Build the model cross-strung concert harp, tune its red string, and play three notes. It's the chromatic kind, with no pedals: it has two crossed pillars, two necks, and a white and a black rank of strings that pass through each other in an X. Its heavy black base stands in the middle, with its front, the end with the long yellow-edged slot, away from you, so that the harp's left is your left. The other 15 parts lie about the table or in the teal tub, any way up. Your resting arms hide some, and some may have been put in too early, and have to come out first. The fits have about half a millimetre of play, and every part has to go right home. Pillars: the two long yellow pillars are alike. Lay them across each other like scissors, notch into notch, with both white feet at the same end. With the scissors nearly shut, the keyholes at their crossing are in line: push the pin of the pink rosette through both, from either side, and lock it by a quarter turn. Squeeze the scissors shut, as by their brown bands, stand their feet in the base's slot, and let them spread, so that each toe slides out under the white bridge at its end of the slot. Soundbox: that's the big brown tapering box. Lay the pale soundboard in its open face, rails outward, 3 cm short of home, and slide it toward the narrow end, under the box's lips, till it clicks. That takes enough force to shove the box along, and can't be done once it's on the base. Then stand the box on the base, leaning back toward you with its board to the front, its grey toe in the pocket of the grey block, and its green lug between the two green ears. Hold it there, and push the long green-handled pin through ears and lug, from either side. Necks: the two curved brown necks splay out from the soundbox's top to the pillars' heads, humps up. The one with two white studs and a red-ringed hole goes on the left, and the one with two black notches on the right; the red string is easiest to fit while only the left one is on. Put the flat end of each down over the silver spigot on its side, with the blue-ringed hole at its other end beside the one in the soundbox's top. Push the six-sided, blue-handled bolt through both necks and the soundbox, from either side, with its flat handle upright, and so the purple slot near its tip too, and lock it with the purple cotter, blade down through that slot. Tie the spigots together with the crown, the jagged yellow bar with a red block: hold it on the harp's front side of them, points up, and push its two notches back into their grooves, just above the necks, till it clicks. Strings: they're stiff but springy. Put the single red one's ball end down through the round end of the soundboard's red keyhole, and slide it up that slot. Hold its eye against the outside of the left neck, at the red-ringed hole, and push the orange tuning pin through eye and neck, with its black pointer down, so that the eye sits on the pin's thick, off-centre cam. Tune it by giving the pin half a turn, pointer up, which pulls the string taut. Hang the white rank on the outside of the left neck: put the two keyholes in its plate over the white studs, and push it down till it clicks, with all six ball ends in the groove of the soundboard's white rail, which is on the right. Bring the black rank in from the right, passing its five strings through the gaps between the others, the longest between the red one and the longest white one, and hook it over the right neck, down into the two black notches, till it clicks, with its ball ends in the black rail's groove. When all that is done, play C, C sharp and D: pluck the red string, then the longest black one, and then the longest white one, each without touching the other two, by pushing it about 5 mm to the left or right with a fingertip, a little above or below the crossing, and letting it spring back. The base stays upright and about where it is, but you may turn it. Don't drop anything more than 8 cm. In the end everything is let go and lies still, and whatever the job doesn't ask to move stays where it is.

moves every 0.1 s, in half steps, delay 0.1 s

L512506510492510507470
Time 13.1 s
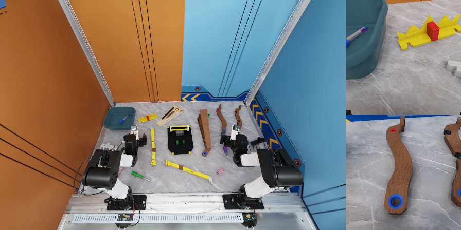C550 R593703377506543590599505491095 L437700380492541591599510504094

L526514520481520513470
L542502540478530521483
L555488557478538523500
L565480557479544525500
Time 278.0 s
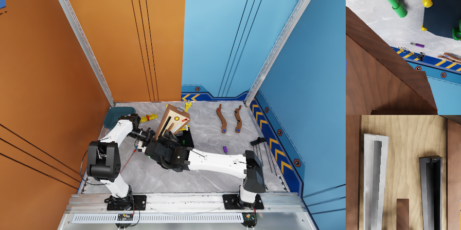C550 R494649350496527596415448512020 L482677347586549487500525597033

R503488503504504505500 L500506500
R503490501504502505500 L500502500
R500492500
R498494501
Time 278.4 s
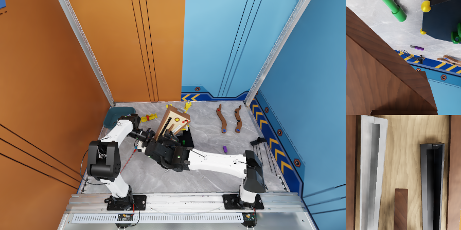C550 R494648350498526597415448512020 L482678347585551487500525597033

R498496501
hold
hold
hold
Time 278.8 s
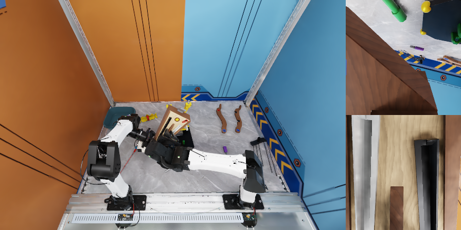C550 R494648351498525597416447512020 L482678347585551487500525597033

hold
hold
R505496479497500499524 L501496504512504498490
R510494462497502497524 L503494508525508497490
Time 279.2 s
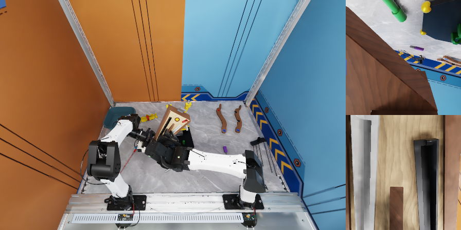C550 R494648351498524597416447512024 L482678347585551487500525597033

R509492450497500497515 L502490510539512496490
R509488443497500497515 L502484516551516494490
R513498442487494494515 L501480521562516494490
R521508446477488489514 L501474525568516494490
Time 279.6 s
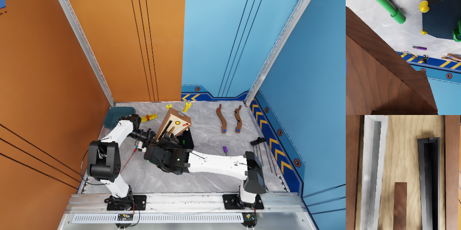C550 R495648346498526596415448513036 L482679347585551487505516599033

R542524457465486485500 L502470518568518494490
R558532462457484486500 L502470516567518497490
R573536456450486486500 L502472516565518498490
R592548454448488479500 L503470514565520498490
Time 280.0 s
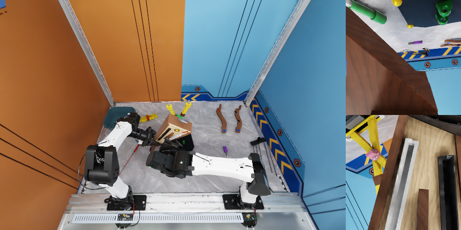C550 R497651339492539592413452513044 L482677349585552494513489598033

R586544467460494472500 L500472513552514498490
R605552466461496463500 L497468514554514495490
R626560465458498456500 L495464517557514494490
R630558470464502454500 L497462514551512494490
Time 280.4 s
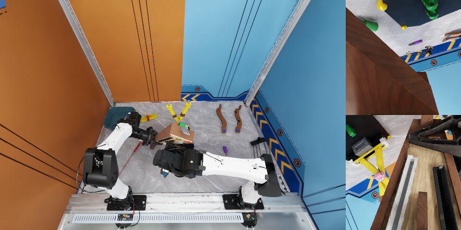C550 R499653335481553583415449513045 L483677350584554497520473594033

R642564470460504449500 L497456516557514492490
R634562477466504447500 L496458523557512494490
R631562480469506443500 L496458529559512493490
R650574473460504438500 L496450536577518495490
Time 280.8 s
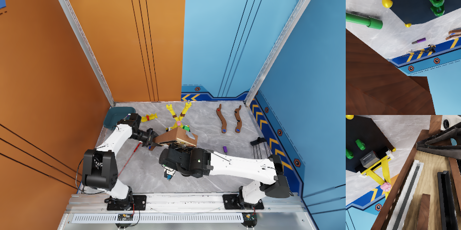C550 R502654331476561575416448515045 L483677347584554496522473594033

R647572476464506436500 L496450536577518495490
R640566481469508439500 L495450532573516495490
R647576489467512438500 L498444524576520492490
R648580497460516444500 L504440516580526492490
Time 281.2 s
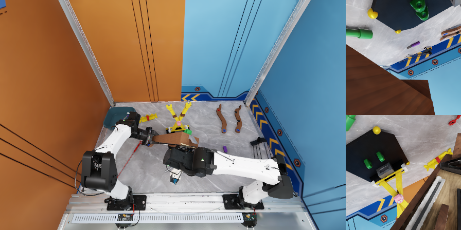C550 R510661328483573566409463518045 L482676352583555504524459588033

R611572494454516468500 L512442509578530493490
R593566498452520479500 L516446498580534497490
R588564502452524486500 L516448492580536498490
R589562504450526486500 L519444482584542497490
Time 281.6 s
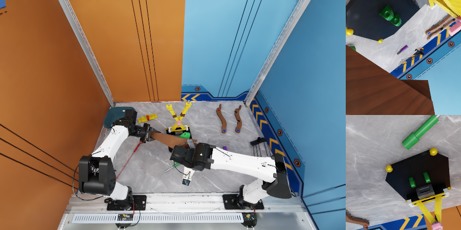C550 R521674327497587548405483525045 L479673358582555516525441576033

R592564503448530487500 L526434473592550496490
R596562506448534487500 L536422464598558494490
R596560501447536488500 L544412452602566495490
R589556498447536489500 L552412445605572496490
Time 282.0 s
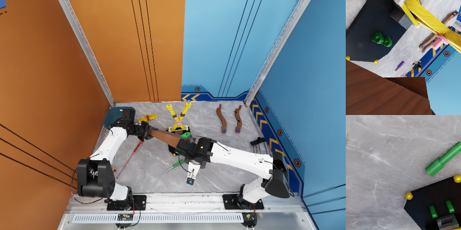C550 R529683326502597526406493533045 L475672363576558528530429564035

R570552487448532498500 L555412442598572494490
R560548484449530500500 L557424439597574499490
R556540484450530503500 L554434438593572504490
R548530485453532504500 L546450439583564506466
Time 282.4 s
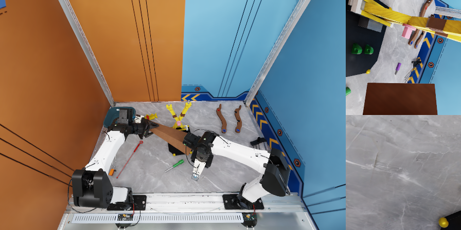C550 R537692324502600500410502544045 L477662365579549538540413530034

R541526485456532508500 L543462436570558506467
R519526459448524515500 L527448464569540503468
R496526448444518522500 L512430493575526502468
R479520454444520529500 L511424502580522503468
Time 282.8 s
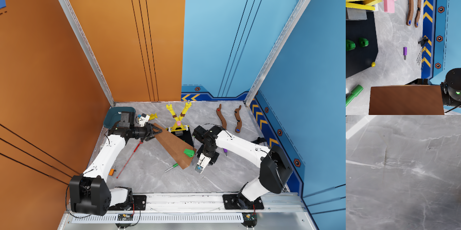C550 R545696327496599486420505560045 L482661356584546528548412498033

R461514474448522534500 L511422507580520503490
R447510483450522537500 L511424507580520503490
R435506496451522541500 L511422507580520503490
R428498507454522544500 L510420505582518504490
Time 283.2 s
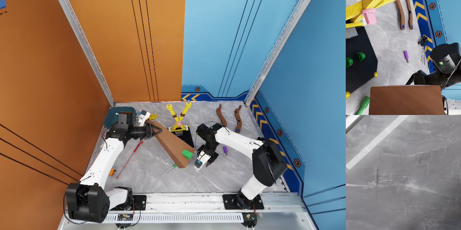C550 R542701328480593470427506568045 L482656356585542532551418472033

R425490521460524547500 L512418504582518504490
R425486527461524550500 L511416502585516505490
R431484532461524550500 L510412503585516505490
R434484535461524550500 L508412504587514505490
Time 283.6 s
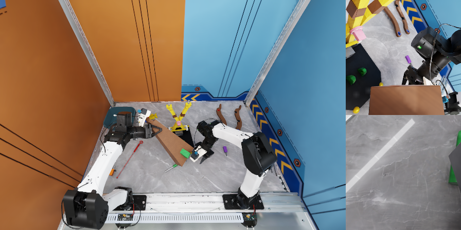C550 R535703335460584463435502576045 L482652355586537536551430449033

R444482533464524547500 L509412507587514506490
R448480534467524544500 L509416507586512507490
R458478530471520538500 L510426511584512510490
R463480522473518531500 L512430517586510509490
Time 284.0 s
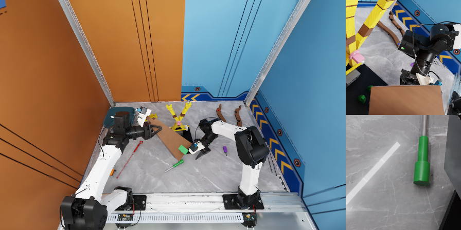C550 R530705342442572461442498582045 L483646355586531540550449430033

R472480504474512522500 L511430526591510510490
R476480492476508517500 L513430529593508511490
R481478488477506513500 L512428532594506513490
R483480487477506513500 L512430534594504513490
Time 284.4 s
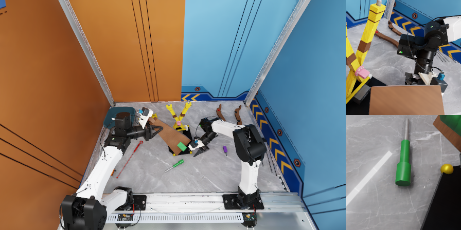C550 R528705346436567462446495584045 L484645356588526541547471417033

R484482485476506511500 L509434537593502511490
R484482485478504510500 L508436540593500511490
R488484483479504508500 L508432540594498513490
R490484484483504506500 L507426536596496512490
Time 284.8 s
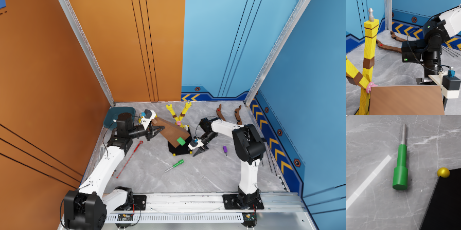C550 R527705346433564461447497585045 L486646359589521542543496410033

R493488488486502503500 L508424533598494511490
R497494491492500501500 L505424532597494509490
R498498494 L505426530591492510490
L503424526586492507490
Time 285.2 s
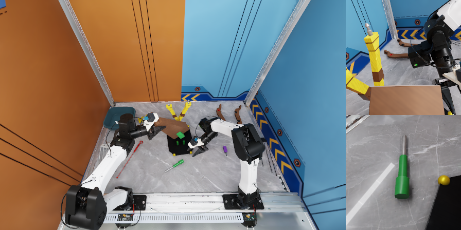C550 R526703344431559458448501586045 L489646361589516543539520410033

L499420526580490505490
L494418530577486502490
L492412531572484499490
L489408529567484497490
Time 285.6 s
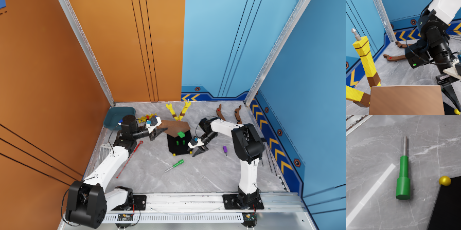C550 R526703344431559457448502586045 L491648360591515540534530411033

L488406532563482496490
L486404531563482496490
L486404531563482496490
L486404531560482495490
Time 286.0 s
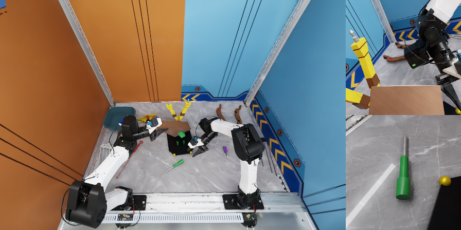C550 R526703344431559457448502586045 L491649359591515539533533411033

L486406531560482495490
L484406531558482496490
L484406531557482494490
L484408531556482495490
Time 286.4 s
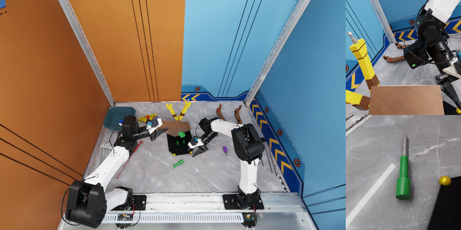C550 R526703344431559457448502586045 L492649359591515539532534412033

L484408531555482493490
L484408531555482493490
L484408531555482493490
L484408531555482493490
L484408531555482493490
L484408531555482493490
L484408531555482493490
L484408531555482493490
R500500500 L500500500500500500490
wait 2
L499494504
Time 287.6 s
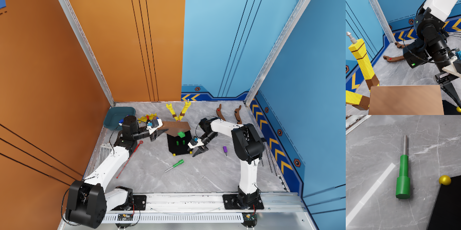C550 R526703344432560458448502586045 L492649359591515538531536412033

L499494504
L499494504
R501472508502502506525 L499494504
R502446518505506513525 L499494504
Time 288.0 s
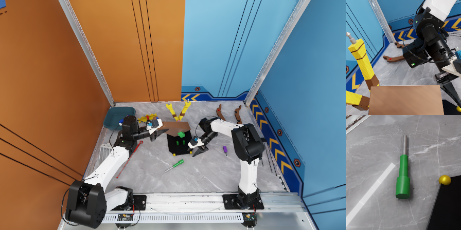C550 R526703344432560458448502586050 L492649359591515538531536412033

R504418528511508517514 L499494504
R505394537515510522500 L499494504
R504376539518510527500 L499494503
R505372530519508529500 L500490494
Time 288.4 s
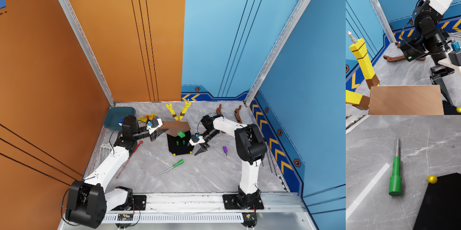C550 R528697349429559463451496587069 L492649359591515539532535412033

R506374523517508528500 L501484485498500501490
R509376518517508528500 L500480477
R504402511513506523500 L500482477
R507400508513506523500 L506478475
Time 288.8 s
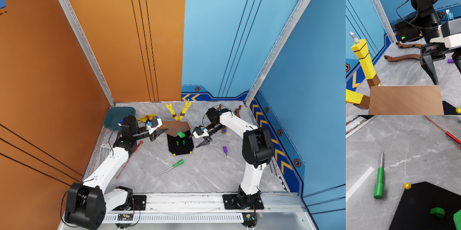C550 R529682354422555471456483588069 L491648358590515540533534412033

R508396505515506524500 L511474471
R514382508518506525500 L514466467501506504490
R510398505517506524500 L512470468501506502490
R511394500517504524500 L514472467501510504490
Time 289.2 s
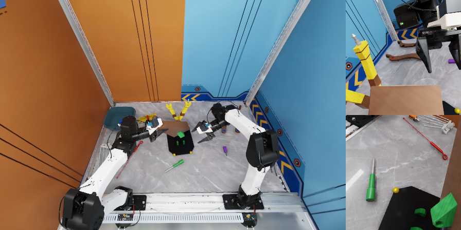C550 R531672356418552478460474588069 L492645357589517542535534413033

R511394496517504524500 L517476466501510504490
R516382496520506525500 L523474464502512506490
R511398496518504521500 L519480465503512503490
R512394487519504523500 L525476459504514505490
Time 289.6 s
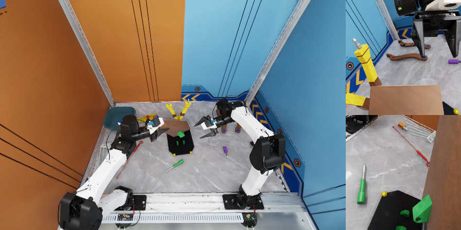C550 R533662357414549483464467587069 L492643355588518543536534413033

R515392484519504523500 L533474452503516508490
R521384482522506524500 L541474449500518513490
R516402486520504520500 L535490451493520511490
R515394477523502522500 L551482441495520515490
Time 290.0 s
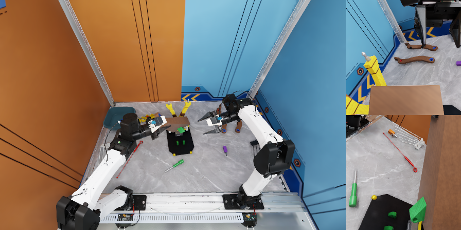C550 R537649356411544491470456585069 L495635354586519547536543417033

R518390472525502523500 L566458436503518520490
R518396474523504522500 L575444432509520518490
R515408476522502520500 L564446441512518515490
R508424476517500517500 L547486455501514515490
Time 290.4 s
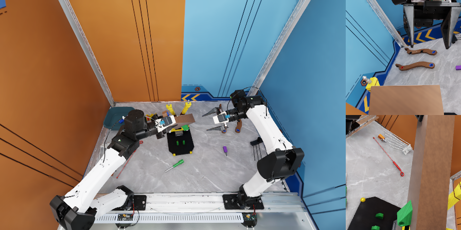C550 R540638355408540498475447581069 L503622348586518547532554422033

R505442483514500514500 L544528463488514519490
R503454486510500511500 L539552467479516518490
R502460489510500511500 L535548462478520516490
R500462489508498510500 L534536458481522511490
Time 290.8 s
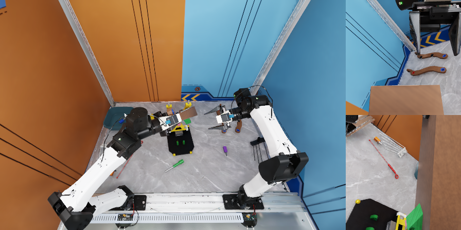C550 R541634353408538500476443579069 L507617348584518552532561427033

R500462489508498510500 L536526453484524508490
R500464489508498510500 L537522450486526507490
R499468492506498511500 L537526450484526508490
R500474494505500509500 L538526452484526508490
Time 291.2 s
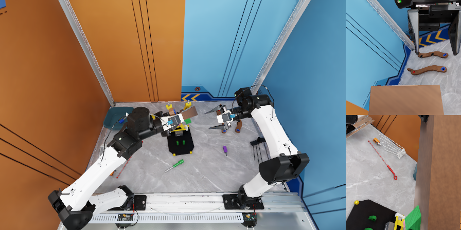C550 R541632353407537500476442578069 L508616347583518552532562428033

R500480494505500507500 L538528452484526508490
R500486494504500505500 L534532454482526509490
R499492498 L531536457482526509490
L527540458482526509490
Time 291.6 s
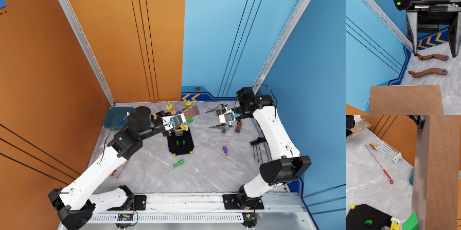C550 R541629351406533500479440577069 L510613345584517552531563429033

R499506504 L527542458482526509490
R499506504 L527542458480526509490
R499506504 L527542458480526509490
R499506504 L526538461481524507490
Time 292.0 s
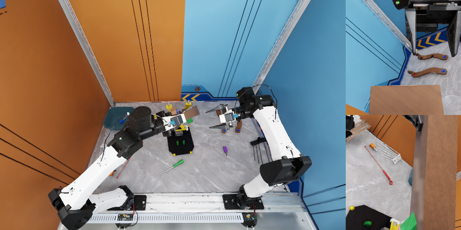C550 R541629351406533500479439577069 L510614345584519551529563428033

R499506504 L521528465484522504490
R501506504 L515516471490518502490
R501506502 L510508479493512498490
R501506502 L508504486496508499490
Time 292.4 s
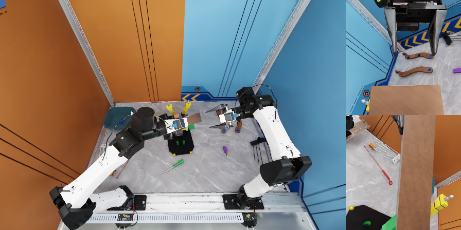C550 R541628352406533500479439577069 L513618342587525544522559423033

R501506502 L505502492
R501506502
R501506502
R501506502
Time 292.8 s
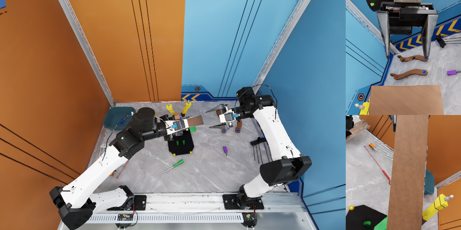C550 R541628352406533500479439577069 L514618340588525540520558421033

R501504502
R501504502
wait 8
R488502509502502499500
R474504516
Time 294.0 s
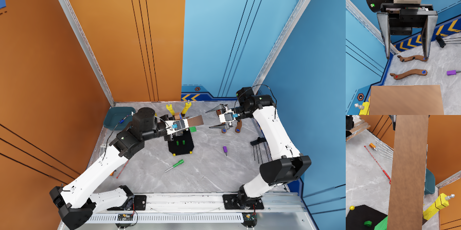C550 R541629352406533500479440577069 L514618340588525540520558421033

R459506517504502499500
R450502514506502498500
R451500507508502497500
R456494501509502497500
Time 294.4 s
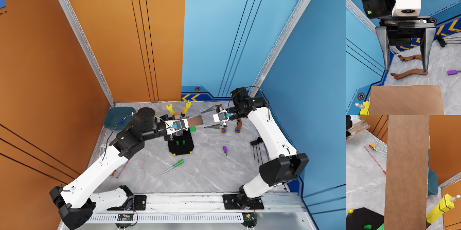C550 R535633354406533498478443579069 L514618340588525541520558421033

R463488498510502498500
R470486498511504500500
R475486501511504500500
R475484501511504500500
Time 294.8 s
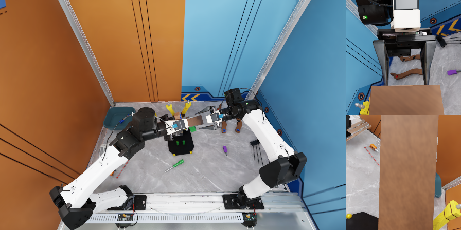C550 R530635354406534497477444579069 L514618340588525541520558421033

R474482499513504502500
R476484498511504502500
R480482499511504502500
R482478498513504502500
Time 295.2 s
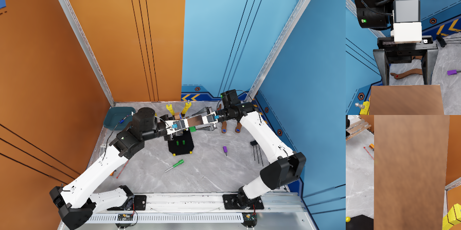C550 R526637354406535497477444580069 L514618340588525541520558421033

R483480495513502502500
R482482492511502500500
R486482490511502500500
R491478493511502502500
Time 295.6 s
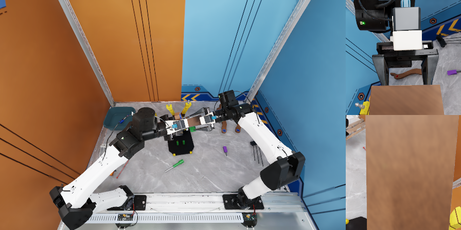C550 R524638354406535497477444580069 L514618340588525541520558421033

R496476495511502502500
R498474494511502502500
R498474494513502502500
R498474494513502502500
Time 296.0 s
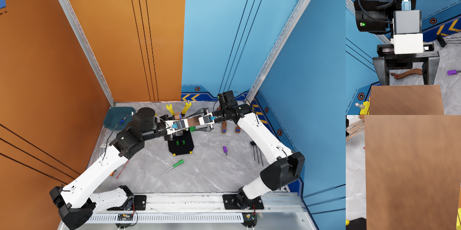C550 R523638354406535497477444580069 L514618340588525541520558421033

R498476494511502502500
R497482497507502502500
R498492501
R499500503
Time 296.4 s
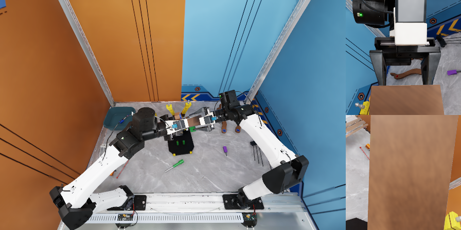C550 R523635353406534500478440577069 L514618340588525541520558421033

R499504504
hold
hold
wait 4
R500502500500500500460
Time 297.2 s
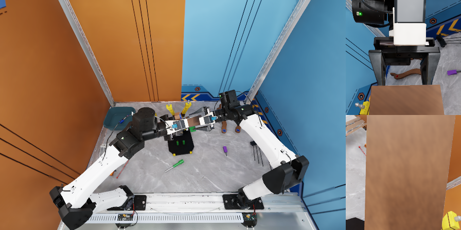C550 R523635353406534500478440577069 L514618340588525541520558421033

R500502500500500500460
R500502500500500500460
R500504500500498500460
R500502500500498500460
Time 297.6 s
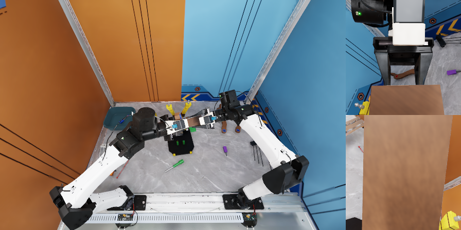C550 R523635353406534501478440577047 L514618340588525541520558421033

R500504500500500500460
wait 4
L498498501501500497526
L498498501501500497526
L500498500501500497523
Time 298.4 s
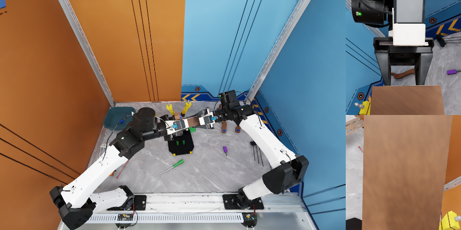C550 R523636354406535500478440577047 L514617340588524541521559422045

R499490498 L497516497495500504500
R500488500 L497520497494502506500
R500488500 L497522497492502507500
R500488500 L497520497493502505500
R500488500 L498520494493502505500
R498488501 L499518492497512492500
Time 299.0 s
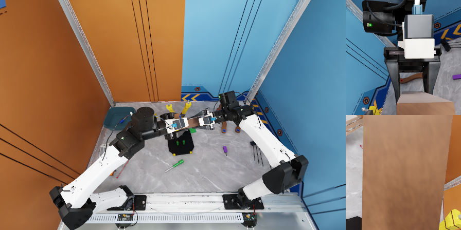C550 R523637353406535500478441578047 L514615341589521541522560423057

R498488501 L501514491503520480500
R500490500 L504506494509526467500
R500492500 L511486494515530458500
R499494498 L512468491518534451500
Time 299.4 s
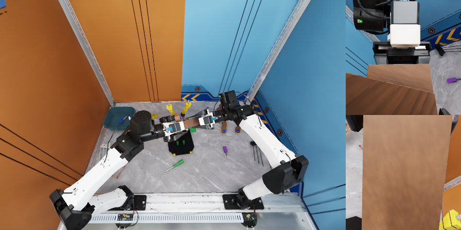C550 R523636354406535501478440577047 L513621340593515534520558421057

R499496498 L510458486521536448500
L507456485523536447500
L508460486521536448500
L504464488520536450500
